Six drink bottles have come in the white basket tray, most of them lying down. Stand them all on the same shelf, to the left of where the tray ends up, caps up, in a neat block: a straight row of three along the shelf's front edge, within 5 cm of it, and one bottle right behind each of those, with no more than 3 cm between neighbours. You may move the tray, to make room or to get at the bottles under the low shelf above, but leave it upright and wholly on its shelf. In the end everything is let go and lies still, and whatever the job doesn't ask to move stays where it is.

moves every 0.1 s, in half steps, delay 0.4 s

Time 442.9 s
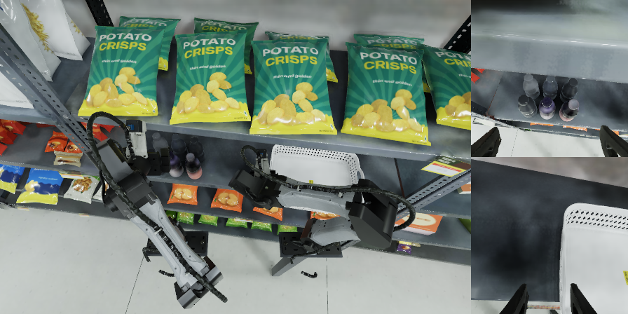C560 R527701354516561578598485492042 L441651346503555584600497498093

R524490501503506488500
R520490503503506490500
R520490503503506490500
R520490503503506490500
R516490501503504490500
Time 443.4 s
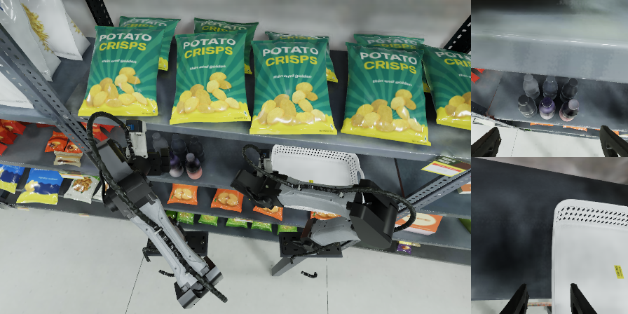C560 R529701353520562576598483489042 L441651346503555584600497498093

R512494501502502492500
R506498500
hold
hold
hold
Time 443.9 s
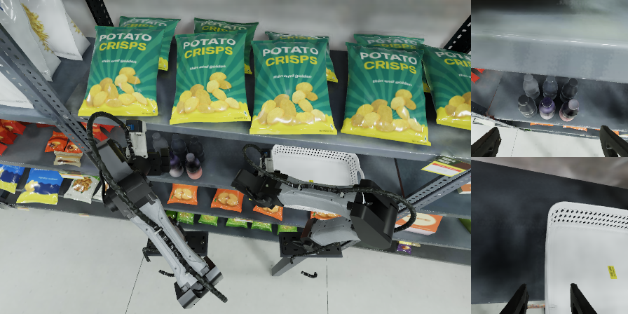C560 R531700353523560577597480487042 L441651346503555584600497498093

hold
hold
R499520514500500502495
R499536528500502502495
R504554540
R506568542
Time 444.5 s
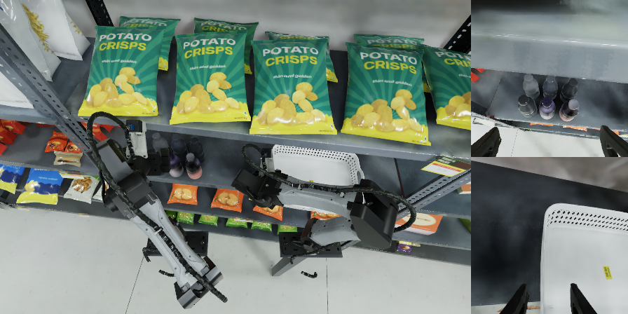C560 R532699353525559577597478486042 L441651346503555584600497498093

R502562540498494502500
R494552536498490504500
R485534525500490506500
R483522513500490506500
R484514505498490506487
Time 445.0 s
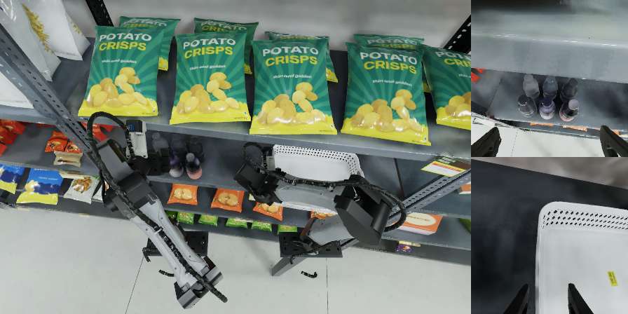C560 R536707359530558576595476481037 L441651346503555584600497498093

R488512501496492504487
R494516496494492504493
R496516494494494502500
R496514496496496502500
R496506498
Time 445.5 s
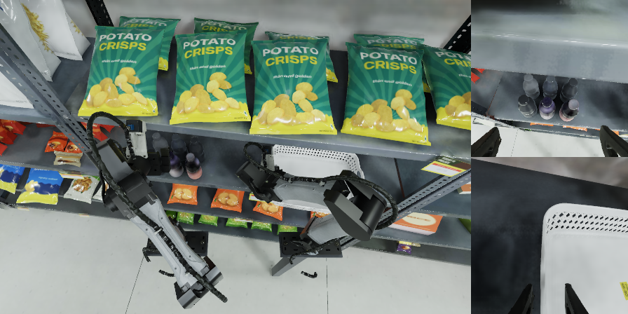C560 R535710363528557577596478482028 L441651346503555584600497498093

R496502500500498502475
R500502498500498500475
R500500498500500500491
hold
hold
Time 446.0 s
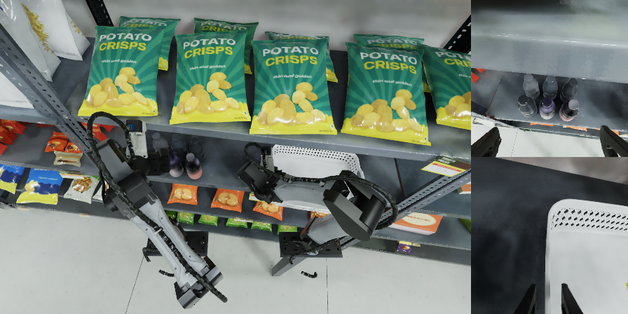C560 R534712363525559576596479485017 L441651346503555584600497498093

hold
R504492506
R505484512
R505480528500498498498
R506476542
R505476566500494496498
R502478584502490496498
R499480596504488496498
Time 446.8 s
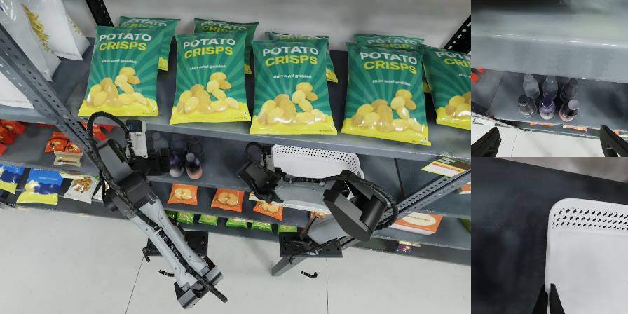C560 R534712364525560576597480484003 L441651346503555584600497498093

R493484592504486496498
R488484583504486498498
R485486569504486498498
R487488559504488498498
R489492551504490498498
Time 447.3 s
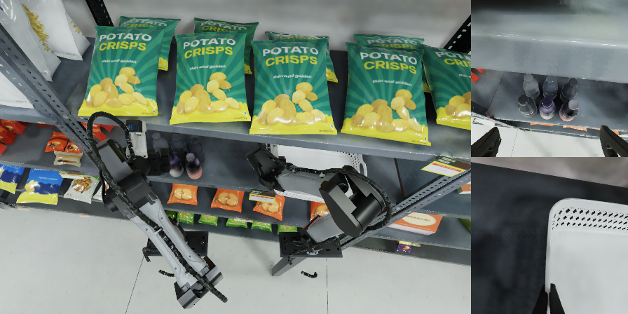C560 R539712375525562575597480484003 L441651346503555584600497498093

R488494543504492498498
R490496537504494498498
R492498532502494498498
R494498532
R496500530
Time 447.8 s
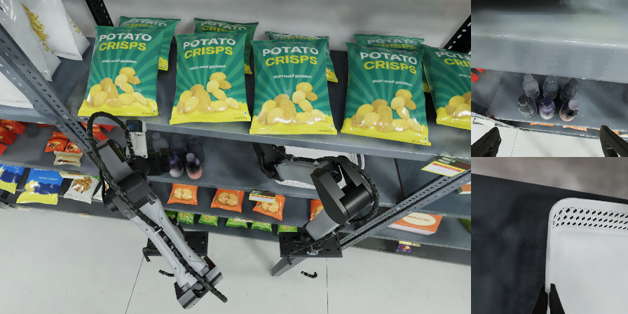C560 R539712385522561576597480487003 L441651346503555584600497498093

R495502528
R495502522
R495502516
R495500512
R495500510
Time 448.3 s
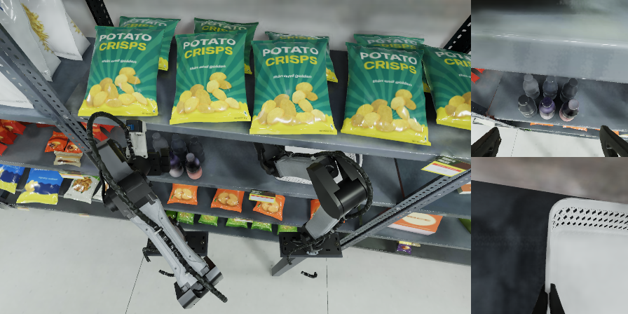C560 R539712390521560577597481488003 L441651346503555584600497498093

R495500510
R496502508
R498500504
hold
R500500500500500498540
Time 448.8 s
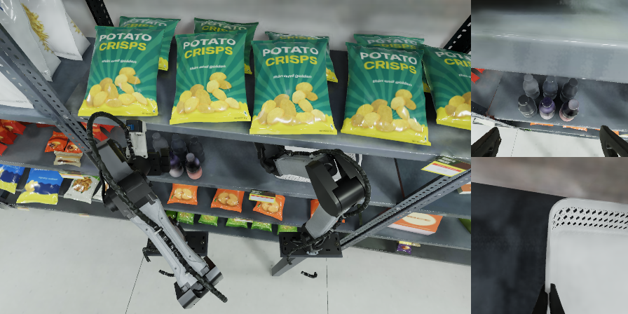C560 R538712391521560577597481488003 L441651346503555584600497498093

R500500500500500498540
R500500500500502500530
R498494502502502504506
R498492502504504504500
R498492502504504504500
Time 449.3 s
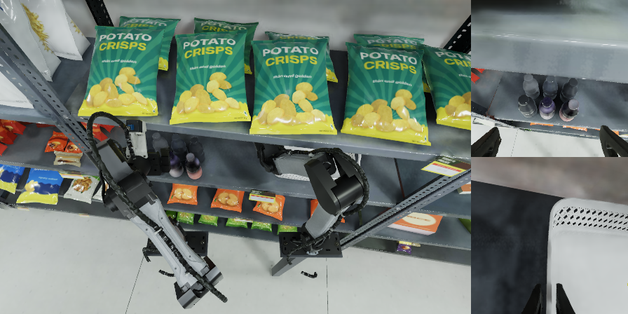C560 R538713392521561577597478491028 L441651346503555584600497498093

R498494502504504504500
R500494502504504504500
R504476492
R503456480
R502434456
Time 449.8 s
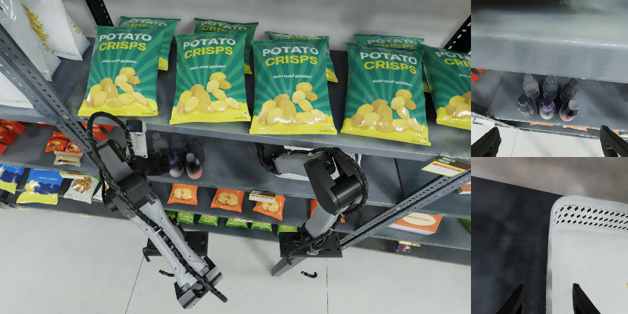C560 R538713392521561576597478491046 L441651346503555584600497498093

R499420438
R498430420
R504454416
R508478418494504494500
R513498437492504492500
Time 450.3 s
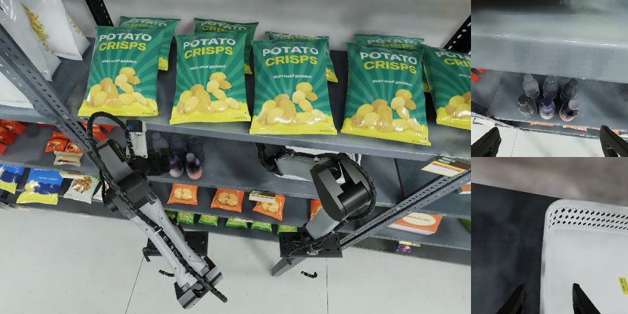C560 R538707389521560577597480489046 L441651346503555584600497498093

R517508443492504492500
R517510449494504492500
R513508449494502492500
R512508453496502494500
R514508459496504494500
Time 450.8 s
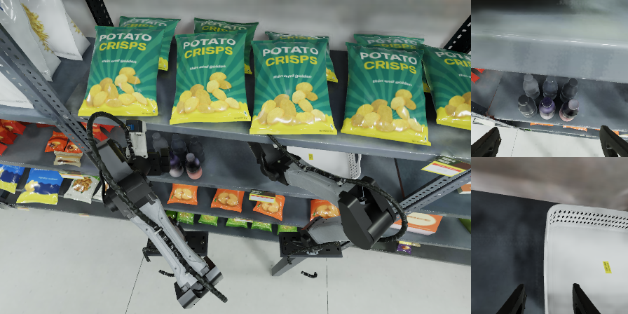C560 R535695377519558579598482490046 L441651346503555584600497498093

R514510463496504494500
R514510467498504494500
R512508469498502494500
R512506469498502494500
R513508473498502494500
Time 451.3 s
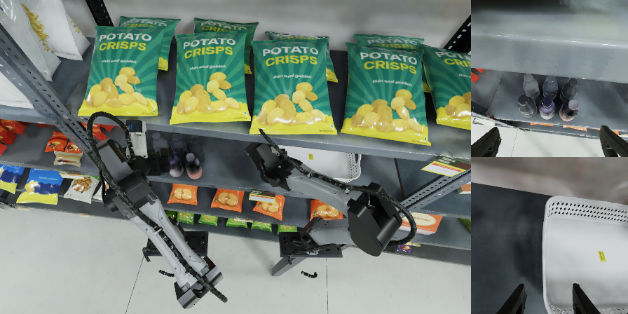C560 R535694370519559578598482490046 L441651346503555584600497498093

R515510479498502494500
R515510485498502494500
R513508487
R513508487
R511508487
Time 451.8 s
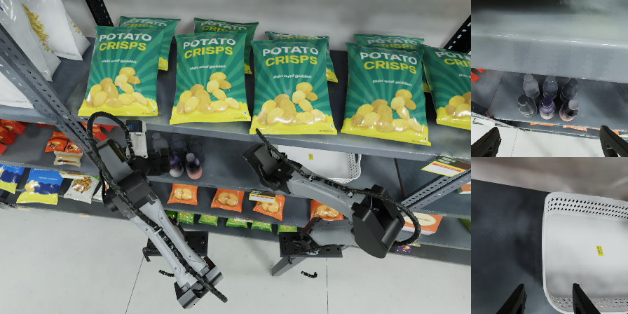C560 R535694367520560578598481490046 L441651346503555584600497498093

R509508490
R506506494
R504502498
hold
hold
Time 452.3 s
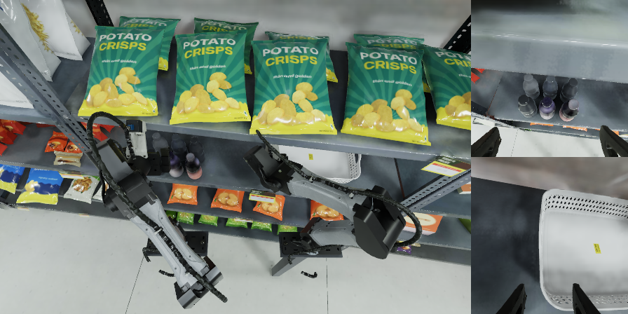C560 R536695366521560577597480489046 L441651346503555584600497498093

hold
hold
hold
hold
hold
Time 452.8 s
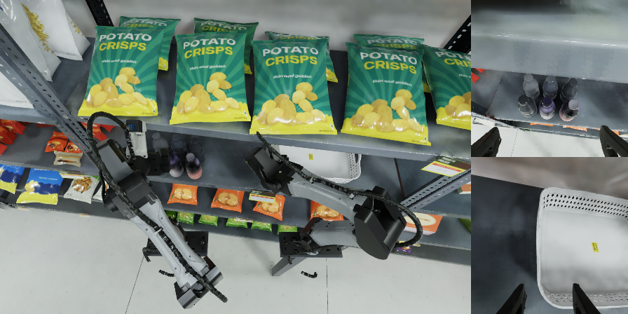C560 R537695365522560577597479489046 L441651346503555584600497498093

hold
hold
hold
hold
hold
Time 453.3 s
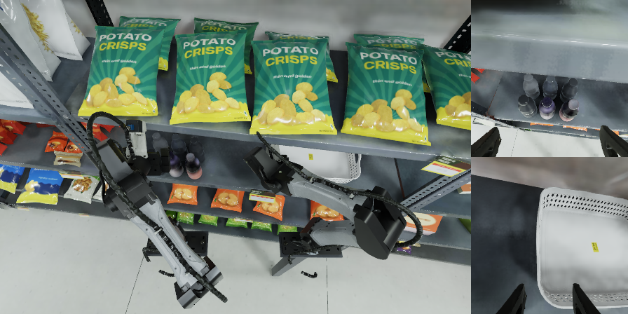C560 R537695365522560577597479489046 L441651346503555584600497498093

hold
hold
hold
hold
hold
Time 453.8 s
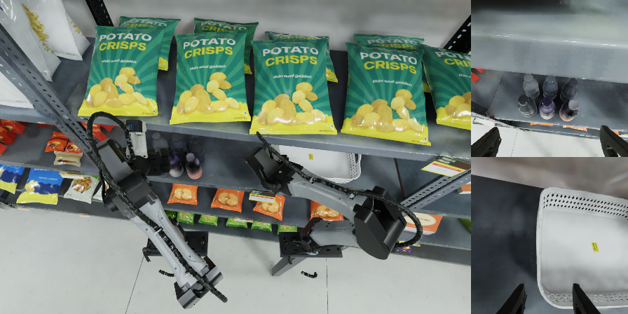C560 R537695365522560577597479489046 L441651346503555584600497498093

done
